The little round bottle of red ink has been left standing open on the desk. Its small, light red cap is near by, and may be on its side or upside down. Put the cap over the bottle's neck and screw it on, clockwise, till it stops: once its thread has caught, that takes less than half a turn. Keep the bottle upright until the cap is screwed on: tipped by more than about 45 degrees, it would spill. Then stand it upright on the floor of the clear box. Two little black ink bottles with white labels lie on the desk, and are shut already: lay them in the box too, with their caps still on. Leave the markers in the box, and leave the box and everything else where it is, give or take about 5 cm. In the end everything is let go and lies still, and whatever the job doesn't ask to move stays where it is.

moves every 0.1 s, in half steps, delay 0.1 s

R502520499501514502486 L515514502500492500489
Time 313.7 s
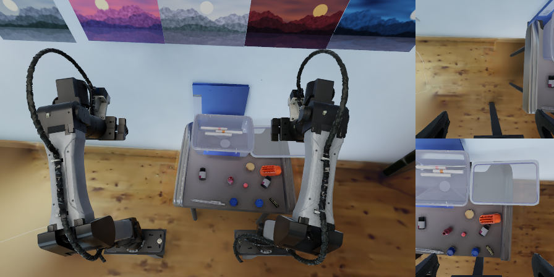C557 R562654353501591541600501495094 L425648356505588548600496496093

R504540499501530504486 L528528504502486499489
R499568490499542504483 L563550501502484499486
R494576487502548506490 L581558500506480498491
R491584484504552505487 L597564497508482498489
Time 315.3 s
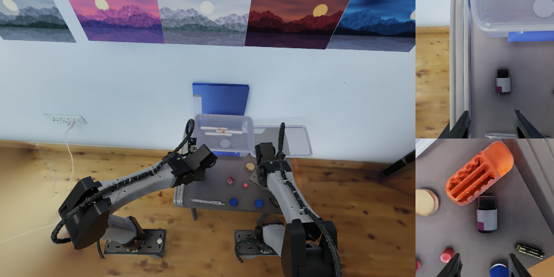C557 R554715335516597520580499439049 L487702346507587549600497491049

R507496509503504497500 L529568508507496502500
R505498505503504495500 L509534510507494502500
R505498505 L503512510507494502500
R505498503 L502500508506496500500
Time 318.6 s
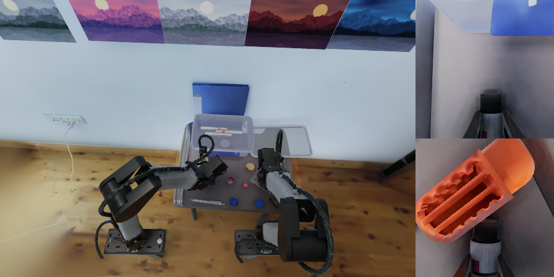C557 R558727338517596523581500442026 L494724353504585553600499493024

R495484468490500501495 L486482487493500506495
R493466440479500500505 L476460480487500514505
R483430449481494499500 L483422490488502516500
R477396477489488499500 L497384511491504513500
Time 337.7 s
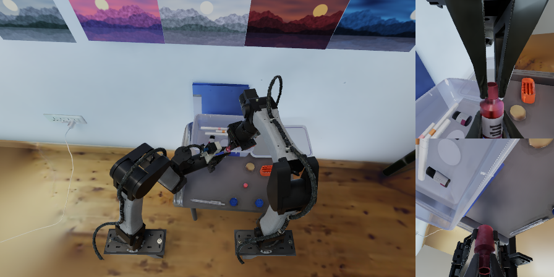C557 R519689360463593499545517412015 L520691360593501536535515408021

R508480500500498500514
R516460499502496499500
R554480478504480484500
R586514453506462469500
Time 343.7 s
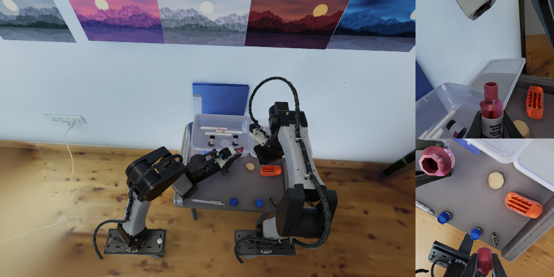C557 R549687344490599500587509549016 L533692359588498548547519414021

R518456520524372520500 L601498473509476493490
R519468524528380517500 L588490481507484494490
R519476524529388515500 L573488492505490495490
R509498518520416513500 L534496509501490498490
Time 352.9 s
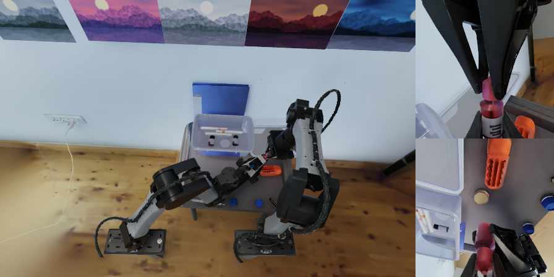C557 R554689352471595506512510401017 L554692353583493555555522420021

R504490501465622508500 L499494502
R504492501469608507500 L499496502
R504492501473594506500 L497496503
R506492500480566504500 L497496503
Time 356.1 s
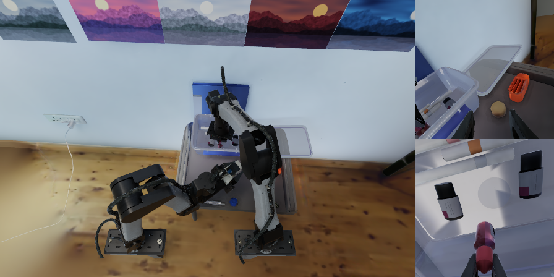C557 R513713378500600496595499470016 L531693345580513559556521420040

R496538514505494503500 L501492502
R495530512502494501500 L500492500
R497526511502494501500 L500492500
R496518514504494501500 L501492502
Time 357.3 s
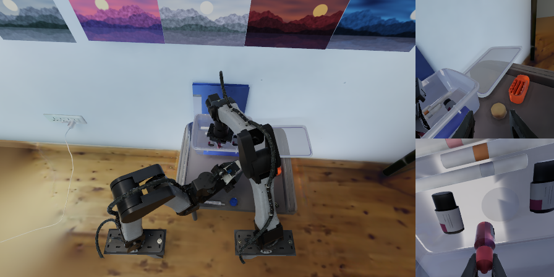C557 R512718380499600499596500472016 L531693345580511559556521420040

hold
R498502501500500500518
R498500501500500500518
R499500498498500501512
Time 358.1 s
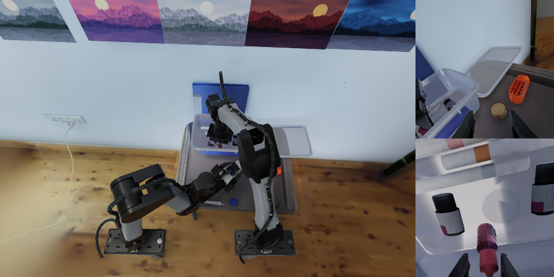C557 R512718380500600498596500472033 L531693345580511559556521420040

R509410473489500497500
R507388479493500498500
R506376484498500499500
R501388496502500501500
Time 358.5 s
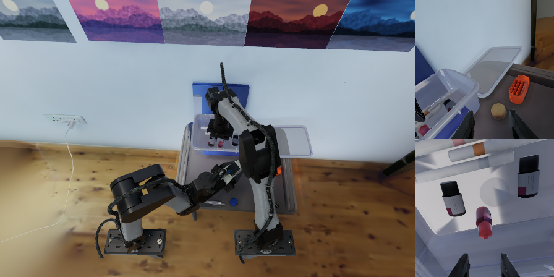C557 R513707379501600495596498472033 L531692345580511559556521420040

R499408504507500502500
R501446498
R504472491
R505488488
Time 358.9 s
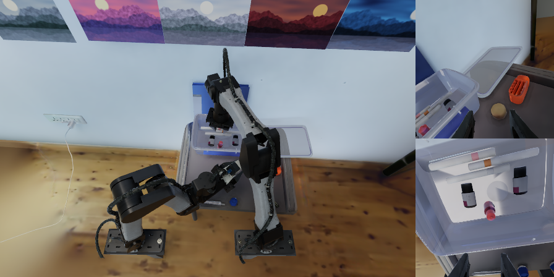C557 R512695382499600501596501472033 L531692345580511559556521420040

R504490491
R503488495
R503488495
R501490498
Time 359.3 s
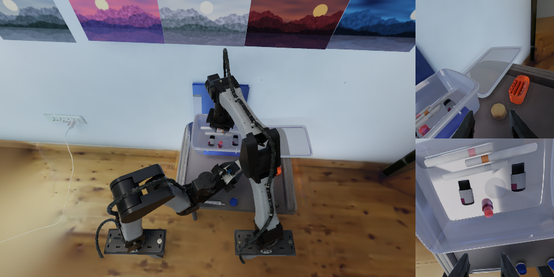C557 R512694381499600499596500472033 L531692345580511559556521420040

R502492499
R500494500
R501494502
hold
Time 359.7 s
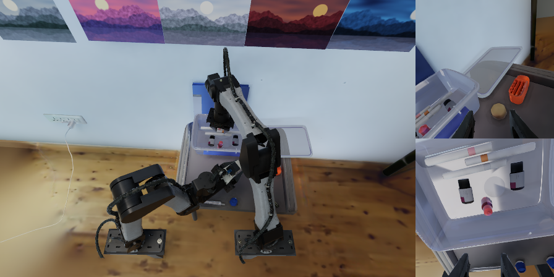C557 R512693380500600498596500472033 L531692345580511559556521420040

hold
hold
hold
hold
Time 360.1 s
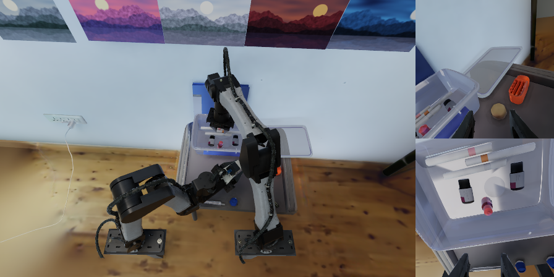C557 R512693380500600499596500472033 L531692345580511559556521420040

hold
hold
hold
hold
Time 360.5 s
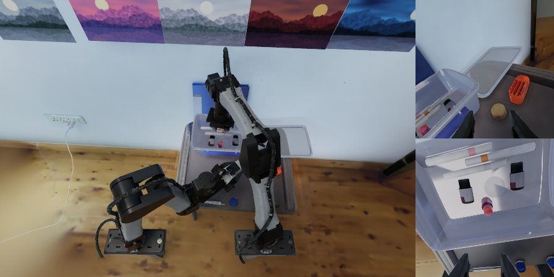C557 R512693380500600499596500472033 L531692345580511559556521420040

hold
hold
hold
hold
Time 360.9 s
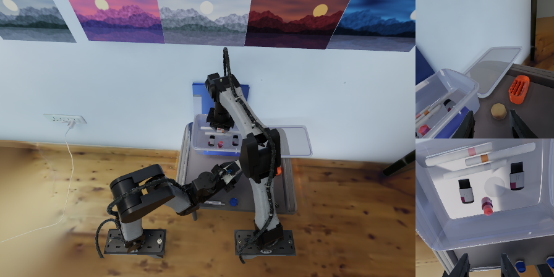C557 R512693380499600499596500472033 L531692345580511559556521420040

done
